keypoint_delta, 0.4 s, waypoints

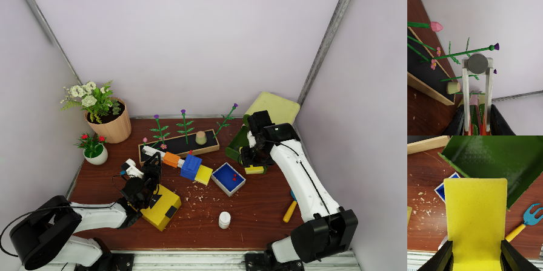R 170 653 408, -3 97 26, 100 2 7, 52. L -195 681 453, 16 -1 99, 18 -98 -4, 30. Camera 877, -1 77 64, 100 2 0

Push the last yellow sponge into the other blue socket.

R500506429471492452434500519 L500500500495529501505470499
